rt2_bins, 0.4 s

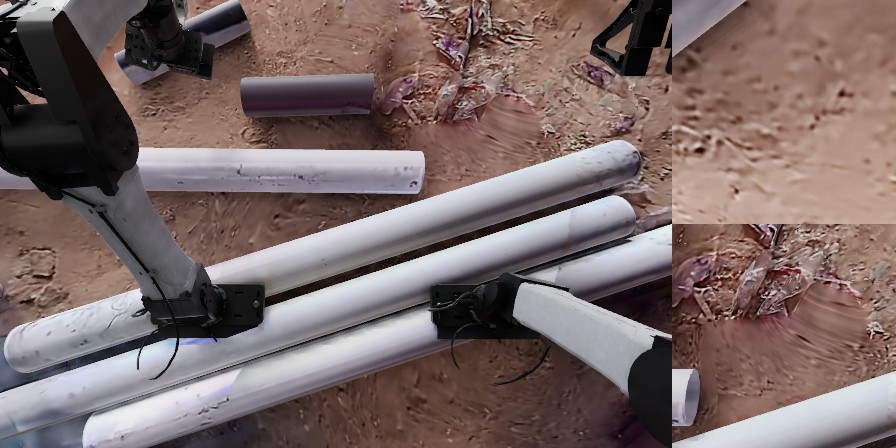R 275 -289 411, 50 1 -87, 2 -100 0, 94. L 446 329 123, 12 27 -95, -5 -96 -28, 94. Camera 47 22 696, 17 0 -99, 0 -100 0

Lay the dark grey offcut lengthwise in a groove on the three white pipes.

0 128 128 128 128 128 128 0 164 142 130 140 137 44 0
